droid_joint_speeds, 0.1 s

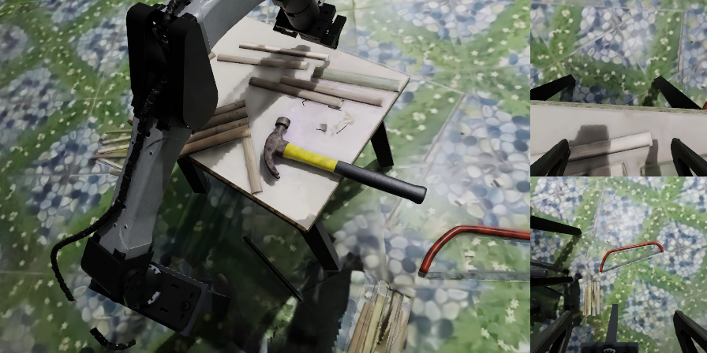R joints -13 78 98 -84 -6 -11, 278 -354 299, 46 0 -89, -1 -100 -1, 93. L joints -12 150 141 -59 0 -1, 579 190 39, 36 -7 -93, -18 -98 0, 93. Camera 56 0 547, 33 30 -89, 36 -91 -17

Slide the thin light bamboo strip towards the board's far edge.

[0.00, 0.00, 0.00, 0.00, 0.00, 0.00, 0.00, 0.00, 0.03, -0.06, 0.03, -0.02, 0.00, 0.00]
